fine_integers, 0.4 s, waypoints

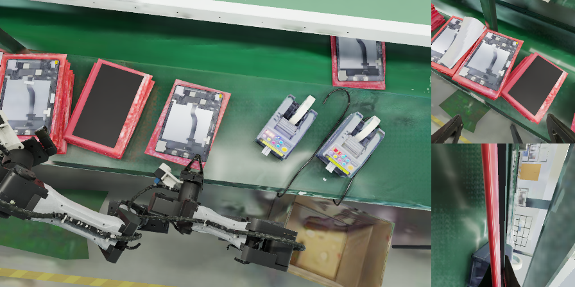R 201 10 138, 96 -9 -27, 28 1 96, 8. L 172 406 384, 62 35 -71, 50 -87 0, 93. Camera 74 -61 1219, 17 2 -99, 12 -99 0
20101,957,13825,14290,13568,9806,808,17209,40553,38394,-26428,-7041,-11001,9320

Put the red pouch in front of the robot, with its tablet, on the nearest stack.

23938,7221,19278,13404,12875,12323,0,17199,40548,38374,-26439,-7021,-10981,9320
